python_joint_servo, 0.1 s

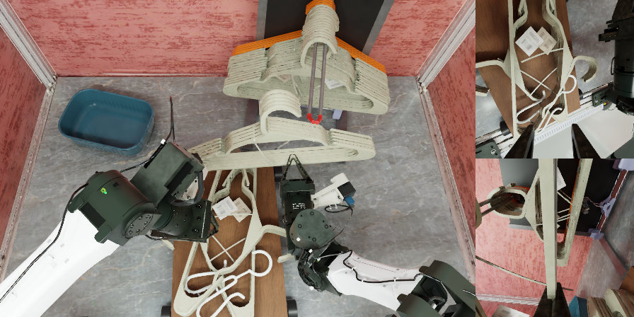R joints 44 88 29 60 43 83, 358 -119 207, 100 2 0, 1 -12 -99, 4. L joints -42 83 89 -74 14 -37, 203 63 251, 9 -42 -90, -16 -90 40, 39. Camera 10 7 913, 45 -1 -89, -1 -100 1
right.servo_j([0.770, 1.536, 0.508, 1.053, 0.754, 1.441])
right.gripper.move(0.004)
left.servo_j([-0.740, 1.448, 1.558, -1.299, 0.243, -0.650])
left.gripper.move(0.039)

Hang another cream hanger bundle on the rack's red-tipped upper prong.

right.servo_j([0.792, 1.591, 0.642, 0.936, 0.862, 1.547])
right.gripper.move(0.000)
left.servo_j([-0.748, 1.567, 1.540, -1.369, 0.103, -0.601])
left.gripper.move(0.040)
